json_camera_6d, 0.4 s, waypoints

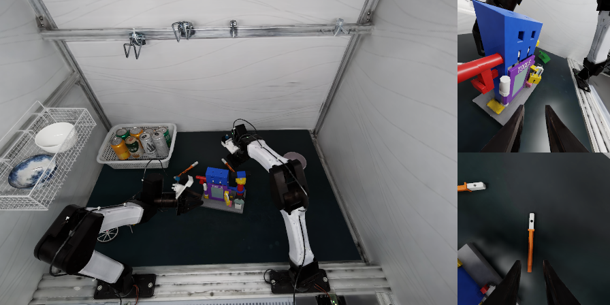R 23 44 1020, -28 32 90, 77 -49 41, 32. L -116 185 840, 94 5 34, 27 51 -82, 30. Camera 879, -1 -65 -76
{"right": {"position": [0.023, 0.044, 1.020], "rotation": [-0.574, -0.811, 0.112, 0.769, -0.487, 0.413], "gripper": 0.032}, "left": {"position": [-0.116, 0.185, 0.840], "rotation": [0.216, -0.858, -0.467, 0.267, 0.512, -0.817], "gripper": 0.030}}

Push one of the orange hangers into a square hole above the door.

{"right": {"position": [0.015, 0.056, 1.041], "rotation": [-0.540, -0.824, 0.170, 0.805, -0.447, 0.390], "gripper": 0.032}, "left": {"position": [-0.116, 0.189, 0.830], "rotation": [0.199, -0.831, -0.520, 0.199, 0.553, -0.809], "gripper": 0.030}}
